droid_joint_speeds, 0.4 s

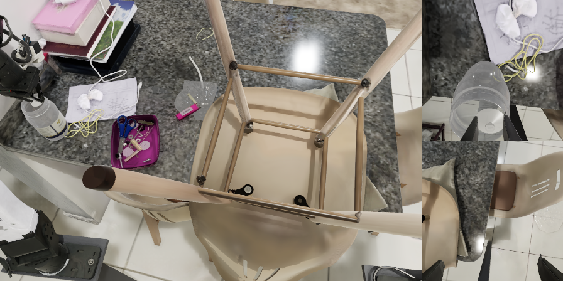R joints -12 77 99 -84 -7 -11, 276 -438 315, 50 2 -87, 2 -100 -1, 92. L joints 21 105 95 -73 4 22, 348 523 152, 14 -1 -99, -1 -100 0, 23. Camera -93 -4 707, 53 10 -84, 11 -99 -5

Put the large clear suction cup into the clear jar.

[0.00, 0.00, 0.00, 0.00, 0.00, 0.00, 0.00, 0.01, -0.02, -0.08, 0.06, 0.00, 0.00, 0.76]
